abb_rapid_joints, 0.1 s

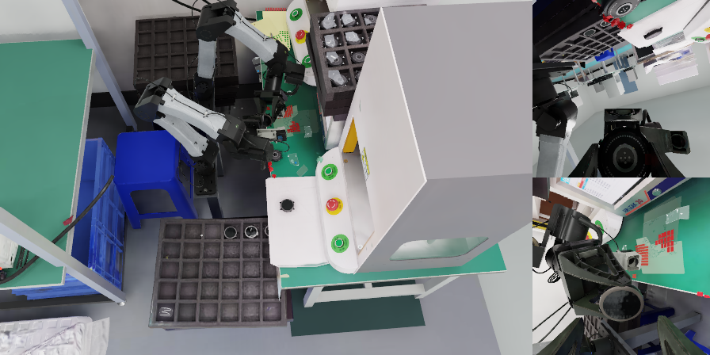R joints -23 57 35 -54 -62 -6, 207 -88 159, 46 76 -45, 11 -55 -83, 66. L joints -12 99 56 -56 74 -61, 226 -53 140, -24 -93 -27, 88 -32 34, 45. Camera 152 -873 1353, 4 44 -90, 100 -8 0
T_ROB_R: MoveAbsJ [-23.3,56.5,34.8,-54.1,-62.1,-6.1], vmax, fine, tool0;
T_ROB_R: g_MoveTo 66.0;
T_ROB_L: MoveAbsJ [-11.5,99.1,56.4,-55.7,74.2,-60.6], vmax, fine, tool0;
T_ROB_L: g_MoveTo 45.0;

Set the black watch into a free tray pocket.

T_ROB_R: MoveAbsJ [-19.8,55.3,32.9,-47.5,-60.9,0.9], vmax, fine, tool0;
T_ROB_R: g_MoveTo 66.5;
T_ROB_L: MoveAbsJ [-11.5,99.1,56.4,-55.6,74.2,-60.9], vmax, fine, tool0;
T_ROB_L: g_MoveTo 38.6;
